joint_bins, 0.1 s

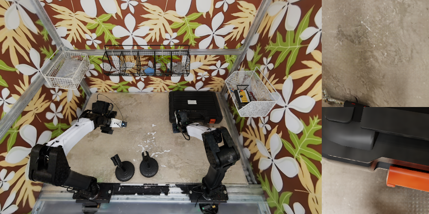R joints 20 101 53 -9 0 10, 385 -167 38, 50 16 -85, 18 -98 -8, 42. L joints -10 87 62 -37 0 89, 366 246 130, 46 -8 -89, -87 15 -46, 89. Camera -101 -70 889, 62 2 -79, 1 -100 -2

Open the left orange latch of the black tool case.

127 128 129 129 131 127 117 128 128 128 128 128 128 254
